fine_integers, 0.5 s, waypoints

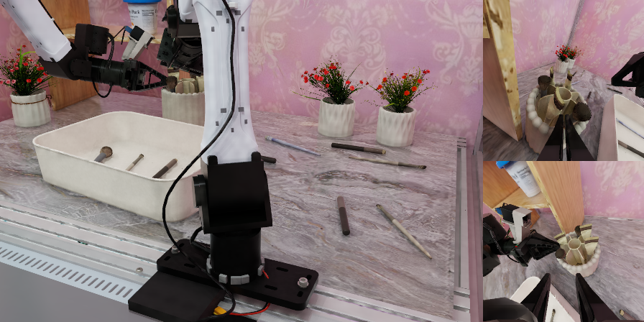R 409 11 189, 67 57 -47, 48 -82 -31, 36. L 468 96 132, 42 -89 -16, -84 -45 30, 4. Camera -438 -509 378, 84 38 -39, 41 -91 0
40944,1140,18919,-22817,-3985,-12036,3646,46823,9568,13208,17414,-7639,12158,401

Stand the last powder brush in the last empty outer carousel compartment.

27884,9463,8946,-28816,-2810,-5128,3032,46581,9587,11750,17787,-7406,11599,482
